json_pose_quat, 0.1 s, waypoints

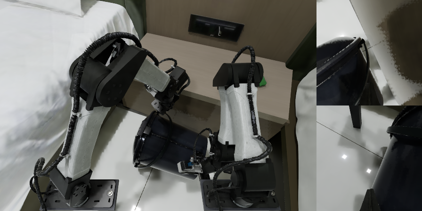R 107 -103 198, -5 74 -67, 99 14 8, 0. L 367 -25 303, 36 0 -93, 65 -72 25, 0. Camera -86 -2 914, 60 1 -80, 0 -100 -1
{"right": {"position": [0.107, -0.103, 0.198], "rotation": [0.280, -0.589, -0.700, -0.291], "gripper": 0.000}, "left": {"position": [0.367, -0.025, 0.303], "rotation": [0.067, 0.911, 0.371, 0.168], "gripper": 0.000}}

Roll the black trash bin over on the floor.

{"right": {"position": [0.108, -0.105, 0.196], "rotation": [0.273, -0.586, -0.705, -0.291]}, "left": {"position": [0.366, -0.034, 0.293], "rotation": [0.067, 0.913, 0.369, 0.162]}}
